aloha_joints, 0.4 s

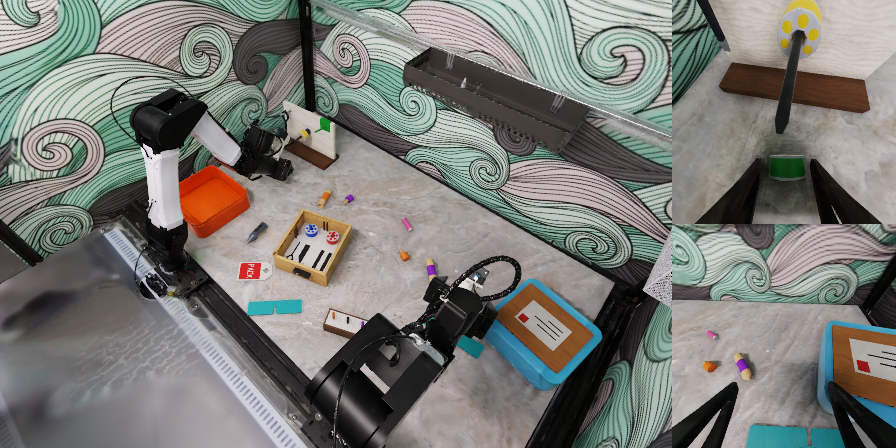R joints -1 84 22 38 -9 -1, 381 -288 114, 91 13 -39, 13 -99 -4, 95. L joints 10 110 44 23 -5 -5, 437 385 23, 72 20 -67, 26 -96 0, 53. Camera -96 -360 821, 46 44 -77, 69 -72 0
[0.169, 1.916, 0.772, 0.402, -0.088, -0.080, 0.56, -0.023, 1.471, 0.386, 0.667, -0.164, -0.025, 1.00]

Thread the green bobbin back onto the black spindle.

[0.169, 1.920, 0.770, 0.406, -0.086, -0.078, 0.55, -0.023, 1.471, 0.386, 0.667, -0.164, -0.025, 1.00]
